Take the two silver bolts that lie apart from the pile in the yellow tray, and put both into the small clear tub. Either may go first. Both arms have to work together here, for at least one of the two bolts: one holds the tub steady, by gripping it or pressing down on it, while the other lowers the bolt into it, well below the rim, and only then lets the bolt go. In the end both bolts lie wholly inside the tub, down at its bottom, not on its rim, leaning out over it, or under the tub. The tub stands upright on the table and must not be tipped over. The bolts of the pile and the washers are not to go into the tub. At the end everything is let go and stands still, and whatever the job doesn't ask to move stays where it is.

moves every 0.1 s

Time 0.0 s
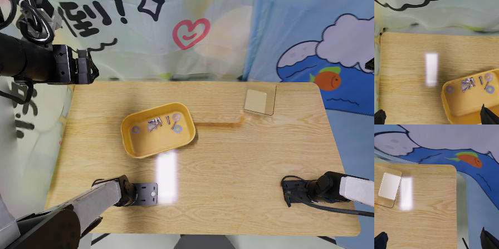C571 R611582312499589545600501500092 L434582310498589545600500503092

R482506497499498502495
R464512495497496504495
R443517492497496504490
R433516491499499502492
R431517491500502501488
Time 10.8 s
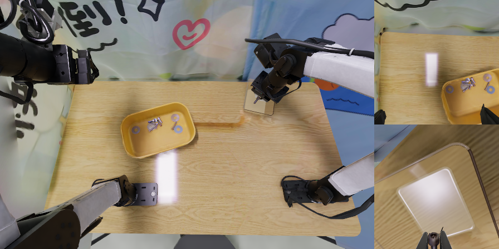C571 R563644325504599512576505435010 L434582310498589545600500503092

R503531493495500499491
R504525491494500498491
R504523489493500498491
R504522489494500498491
R504522489494500498491
R504521489494500498491
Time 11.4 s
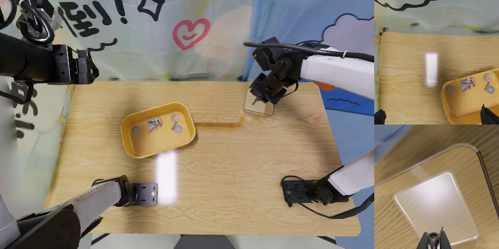C571 R563646325504599512575505435010 L434582310498589545600500503092

R503517491494500498491
R501510495497500499491
R500504498
hold
hold
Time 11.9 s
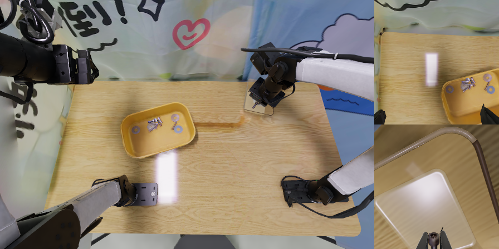C571 R564651323506600508576501434010 L434582310498589545600500503092

hold
R499500500500500501514
R499500501500500501510
R499500502500500501506
R498500504
R495491510503500501500
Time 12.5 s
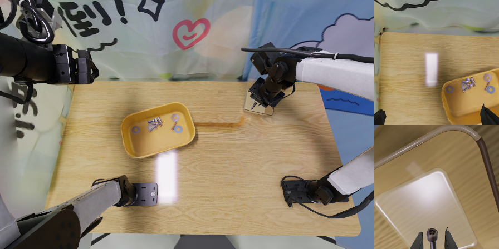C571 R564651323505600507575501434020 L434582310498589545600500503092

R492482516505500502500
R491457516506500503500
R491437512505500503500
R479431499505498503500
R465429490507497504500
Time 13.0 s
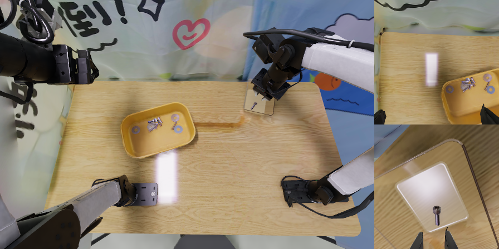C571 R561638323506600505576498435020 L434582310498589545600500503092

R443446481509494504500
R429464477510494505500
R423477476511494505505
R423482479511496505505
R423487482511497504505
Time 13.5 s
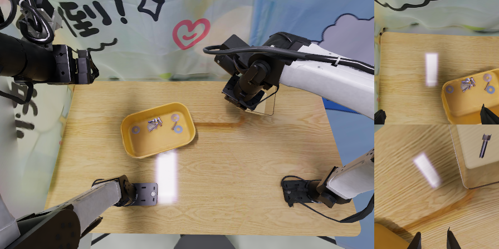C571 R532628311499599514584508446024 L434582310498589545600500503092

R422491483511497504500
R421492484512496505500
R420492484514496506500
R425495486513497505500
R430499487511498504500
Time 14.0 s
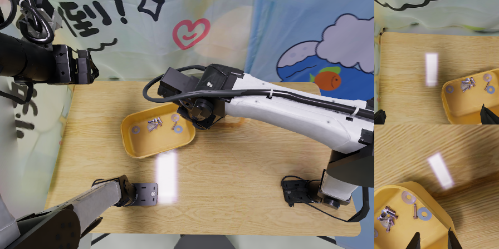C571 R499629301491596525588519456026 L434582310498589545600500503092

R441503490510499503500
R449505490509499502500
R464502493508500500500
R474498496508500500500
R486494500506500501500
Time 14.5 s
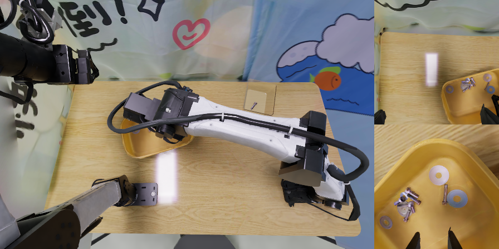C571 R482634296490595530589523460026 L434582310498589545600500503092

R493491502505500501500
R496490502505500501500
R496490502504500501500
R497491501504500500500
R496491501504500501500
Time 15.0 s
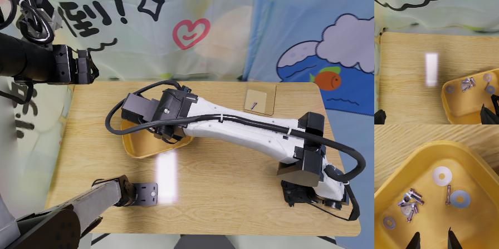C571 R481633297489594533588524460026 L434582310498589545600500503092

R496494501503500501500
R498498500
R499498500
hold
hold
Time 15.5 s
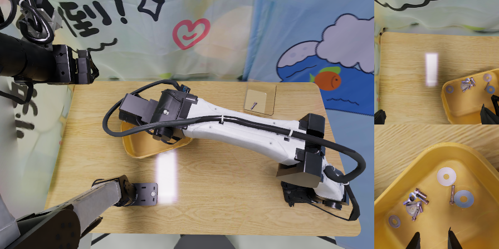C571 R480632297489593535588526460026 L434582310498589545600500503092

hold
R501504501496502498500
R502506504492504497500
R509522502486504495505
R516536500482504494505
R516541501484504495500
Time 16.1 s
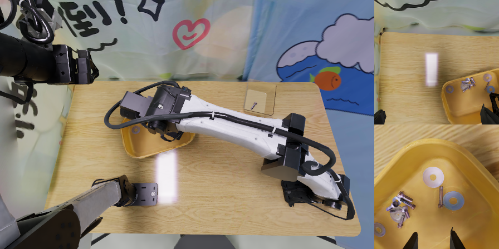C571 R483638297497597525588514455030 L434582310498589545600500503092

R513542500488502497500
R506540498492501499500
R502533498494500500500
R499520501496500502500
R500517502497500502500
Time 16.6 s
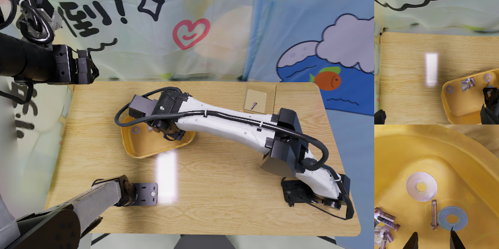C571 R483649298497598520588512453030 L434582310498589545600500503092

R504515501497500500500
R506511501497500499500
R506508501497500499500
R506507501497500499500
R506507501497500499500
R506507501497500499500
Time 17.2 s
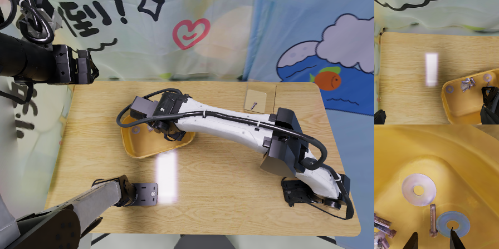C571 R483651298497598519587512453030 L434582310498589545600500503092

R505505501
R504504501
R504504500
R504504500
R504504500
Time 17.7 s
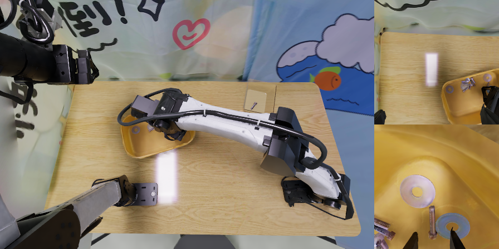C571 R483652298496598518587512453030 L434582310498589545600500503092

R504503500499500499470
R504503500499500499470
R503503500499500499492
R503502500499499499493
R503502500499499499493
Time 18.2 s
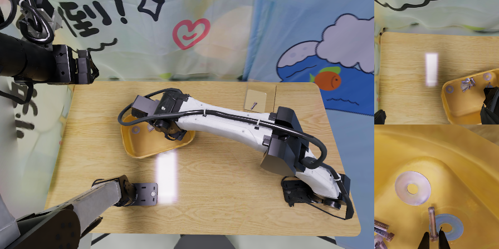C571 R483652298496598518587512453008 L434582310498589545600500503092

R503502500499500499493
R498495501500500500493
R493488502500500501493
R495469500502500504493
R498451498503500506493
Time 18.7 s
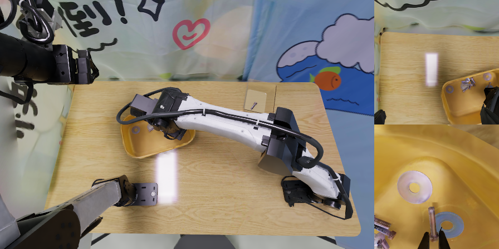C571 R484651298498599517588510453008 L434582310498589545600500503092

R513430497504504509493
R522408499505509515493
R543413509505516518493 L519508499498502498494
R560434519503522517493 L537515497496504495494
R574464525499525513493 L558525498495504494488
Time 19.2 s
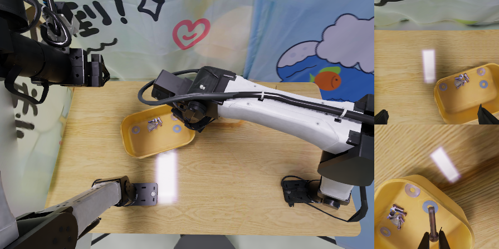C571 R501629301489597521577522440008 L442586310504591541600498496084

R574483526497525511493 L568526500497502495490
R571488524497523512493 L572527501498500495485
R569485523498522513493 L569528502498497496490
R569482523499521513493 L567529504498495496486
R568482524499521513493 L567533507497495497490
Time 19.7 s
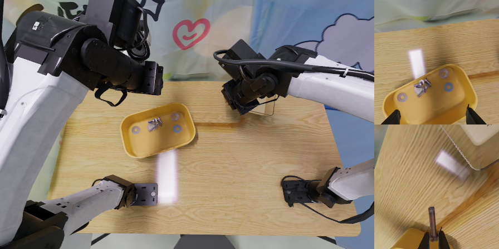C571 R534629314485597521549525417008 L476598312514591538598491484060

R568484524499520513493 L568535509496496497485
R567486523499519512493 L569535509496497497490
R562487521499516512493 L570534509497498496485
R556486519500513512493 L572533509498498496489
R540487513500509511493 L572531510498499495488
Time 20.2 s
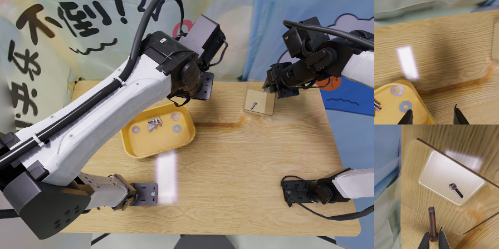C571 R565629326481596521517524404008 L508615315519593532597487479036

R526486509501505510493 L573528513499500494492
R509486503502500508493 L570527514500500493500
R498486499502498506493 L569528512500500493500
R495487498503497504493 L563528510500500493500
R495487498503498503493 L560527509500501493500
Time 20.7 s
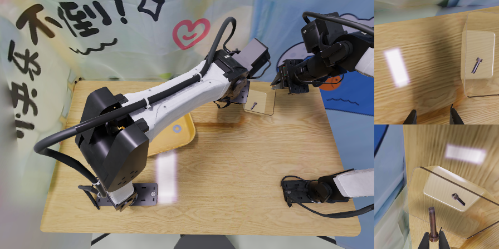C571 R570628328476595520512524404008 L535631320526592530595481476030

R496487498503498502493 L547518508500500494500
R497487499503498502493 L538510507501500494500
R498489499503499501493 L524500506501500494500
R498492500 L515494505501499495500
R499495500 L510493504501499496500
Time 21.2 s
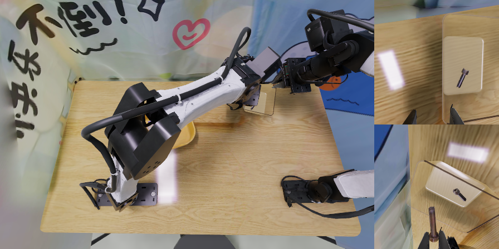C571 R570626327474594522512526404008 L545636321529591530594478475030

R499498500 L509493504501499497500
R499498501 L508494504501500497500
R500498502 L508494503
R500498502 L506497502
R500498501 L504498501
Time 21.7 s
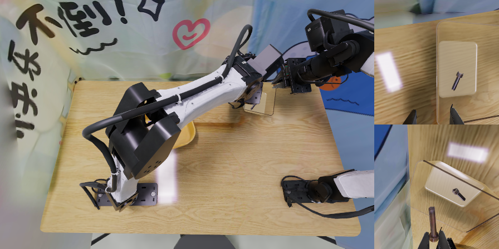C571 R570626327474594522512526404008 L546635322531590531594476475030

R499498502 L502499500
R499498501
R499498501
R499498501
R499498501
R499498501
R499499501
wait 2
L502506500499499501500
L503512500
L504519500
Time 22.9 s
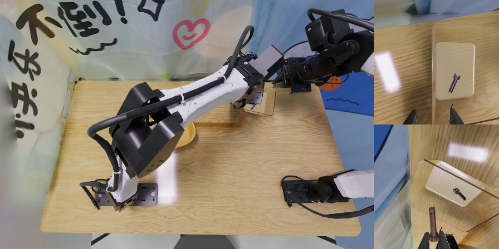C571 R569625327474594522512526404008 L548636323532590531594475475030

L504523501
L502524500
L501524500499498502500
L500520499
L498517499
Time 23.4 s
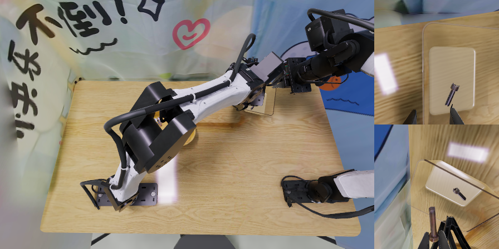C571 R569625327474594522512526404008 L552642324533589532593474476030

L495514498
L495510499
L495507499
L495507499
L495507499
L494507499
L495506499
L495506499
L495506499
L495506499
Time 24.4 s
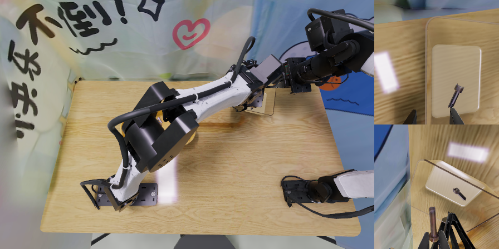C571 R569625327474594522512526404008 L551644324532590531594475477030

L497504499
L498501500
hold
hold
hold
L500500500500500500470
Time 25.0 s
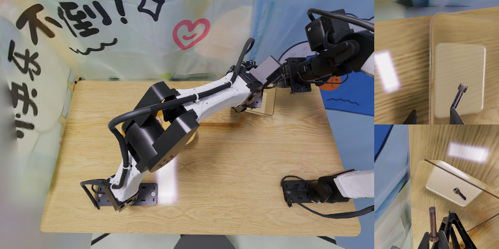C571 R569625327474594522512526404008 L551645323531590531594476477030

L500499500500500499470
L500500500500500499492
hold
hold
hold
R501512497497501501493
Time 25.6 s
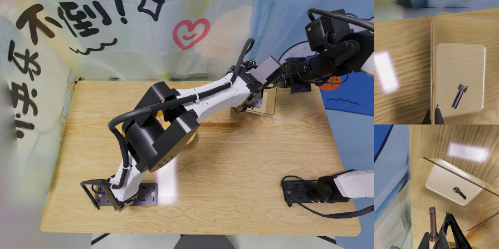C571 R569625328474594523512527404008 L551645324531590531594475477002

R501524493495502502493
R497543495494502504493
R494561495493502505493
R492564498493501504493
R493564496492501502493
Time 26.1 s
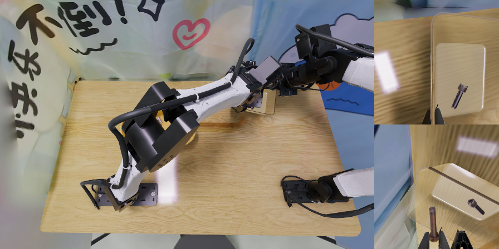C571 R566635332469591529509533406008 L551645324531590531594475477002

R495550496493500500493
R496539495494500500493
R500529492494500499493
R502525488493500499493
R503524486492500499493
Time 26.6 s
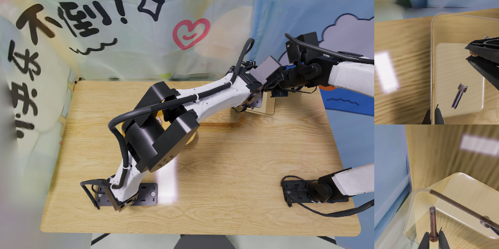C571 R564642336467589530508535407008 L551645324531590531594475477002

R503524486493500498493
R503524486493500498493
R504524486492500498493
R504519489494500498493
R502510493496500499493
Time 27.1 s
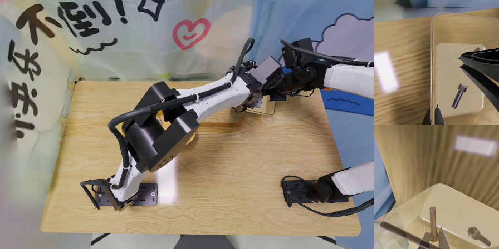C571 R564647333468591526509530405008 L551645324531590531594475477002

R502504496
R501502498
R501501499
hold
hold
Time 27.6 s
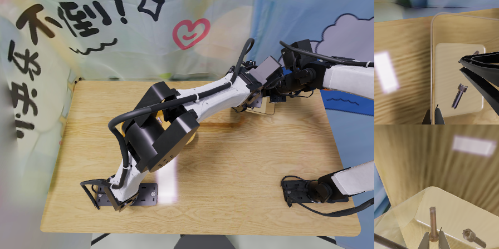C571 R564648332468592524509528405008 L551645324531590531594475477002

hold
hold
R500499501501500500514
R500499502501500500509
R499499503501500501506
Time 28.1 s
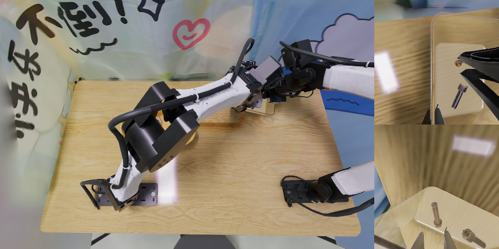C571 R564648332468592524509528404018 L551645324532590531594475477002

R499498506502500501500
R497488511504500501500
R495478517506500501500
R501455514507500501500
R507435510508501501500
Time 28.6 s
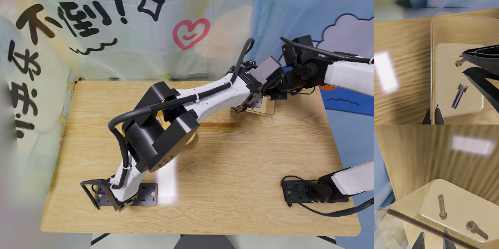C571 R565645332469592522509526404017 L551645324532590531594475477002

R512423497509500502500 L499500499500501501535
R516417490511500502500 L499500499500501501535
R516428480509499502507 L500497500500501500520
R515441473507498501507 L501496501
R511457476505498501506 L502491502501501499500
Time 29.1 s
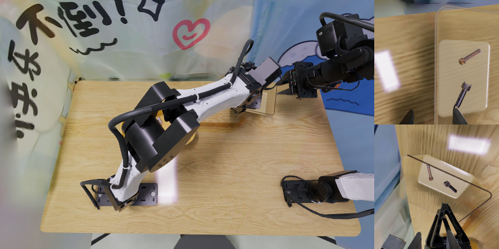C571 R572623321469593521507525403024 L550646323530590530594476477036

R508466481504498501500 L503486503502501498500
R504475493505499501500 L503475503503501497500
R501480501506499501500 L503465504503500496500
R500482506507499501500 L499448502504500495500
R500483506507499501500 L497429502505500493500
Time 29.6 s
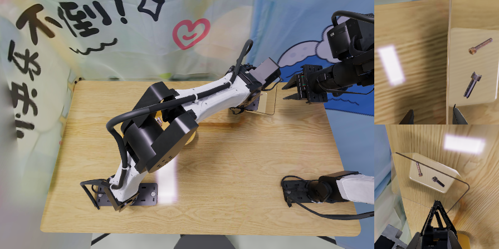C571 R573620316469593519508523403025 L547646321526593527595480477036

R500483506507499501500 L496427502505500492500
R500483506507499501500 L497434503505500493500
R500485505506499501500 L499455504504500494500
R500490503504500501500 L502470506504500495500
R500496502 L504476507504500495500
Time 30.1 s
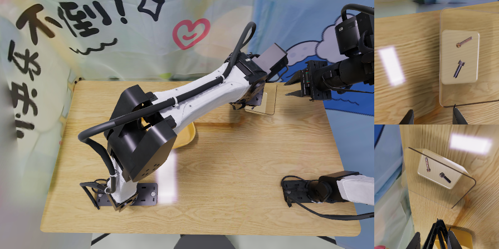C571 R573615317468592524508528404025 L544632319527592528595479477036

L503476507503500495500
L503476508503499495500
L504476508504499494500
L504479507503500494500
L503484505502500496500
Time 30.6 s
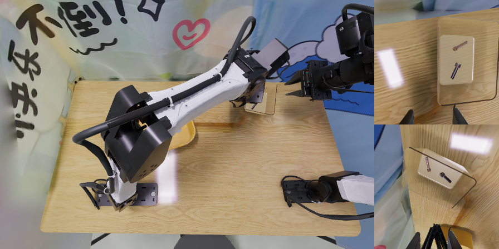C571 R573615317468591524508528404025 L545628320529591530595477477036

L503490503502500497500
L502496501
hold
L500502499
L500503499
L500503499
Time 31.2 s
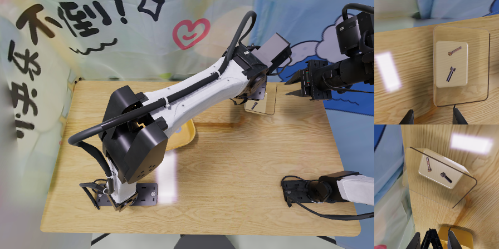C571 R573615317468591525508529405025 L545626321531590532594476476036

L499503498
L499503498
L499503498
L499503498
L499503498
L499503498
L499503498
L499502499
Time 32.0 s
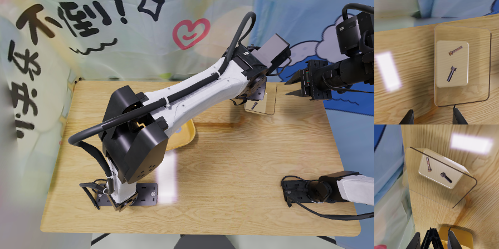C571 R573615317467591525508529405025 L545626321531590532594476476036

hold
hold
hold
hold
hold
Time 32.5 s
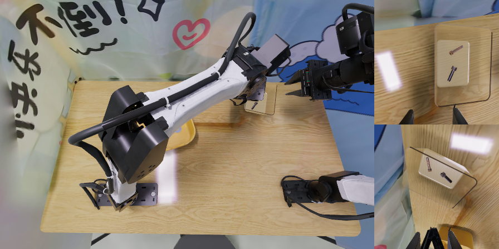C571 R573615317467591525508529405025 L545626321531590531594476477036

hold
hold
hold
hold
hold
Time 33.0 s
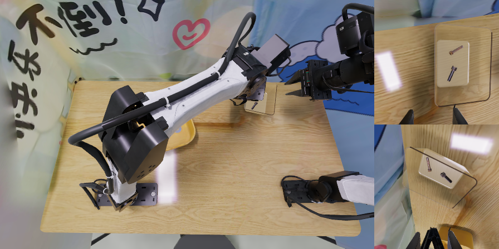C571 R573615317467591525508529405025 L545626321531590531594476477036

hold
hold
hold
hold
hold
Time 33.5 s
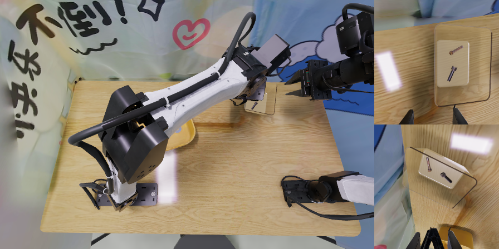C571 R573615317467591525508529405025 L545626321531590531594476477036

done
